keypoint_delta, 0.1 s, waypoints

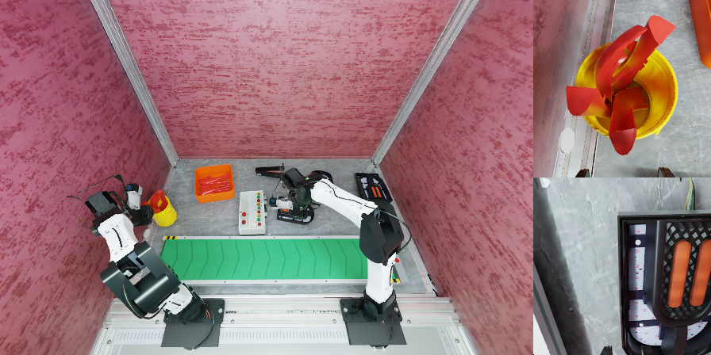R 125 786 454, -7 99 13, 13 -12 98, 16. L -451 722 419, -5 77 64, 99 -4 13, 39. Camera 892, 1 77 64, 100 -1 0

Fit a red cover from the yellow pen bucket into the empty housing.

R499501500500500494501499503 L498525524503501498494501496
